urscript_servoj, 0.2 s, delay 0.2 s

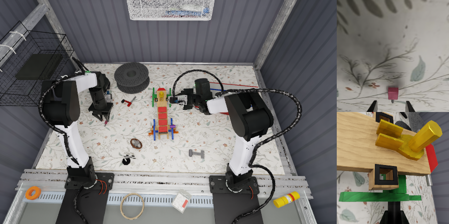R joints 21 106 51 23 -32 -72, 404 -57 83, 48 75 -46, 70 -1 72, 13. L joints -1 114 78 -69 -1 3, 298 302 27, -25 2 -97, -7 -100 0, 32. Camera -189 -47 818, 56 3 -83, 3 -100 -1
servoj([0.3637, 1.8501, 0.8837, 0.4038, -0.5606, -1.2645]) # right
rq_move(219) # right
servoj([-0.0205, 1.9834, 1.3597, -1.2040, -0.0088, 0.0524]) # left
rq_move(169) # left

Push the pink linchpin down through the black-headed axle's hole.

rq_move(255) # right
servoj([-0.0253, 1.9883, 1.3226, -1.1622, -0.0098, 0.0561]) # left
